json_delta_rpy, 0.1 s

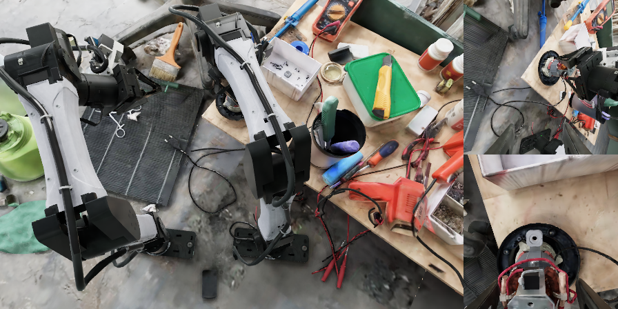R 359 -50 183, 17 -19 -97, -72 -69 0, 73. L 285 138 283, 39 -62 -69, 10 -71 70, 46. Camera -43 -43 842, 33 0 -94, 3 -100 1

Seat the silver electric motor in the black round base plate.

{"right": {"position": {"x": -4.2, "y": -5.9, "z": 18.7}, "rotation": {"roll": -0.3, "pitch": -1.3, "yaw": 1.6}, "grip": 0.81}}
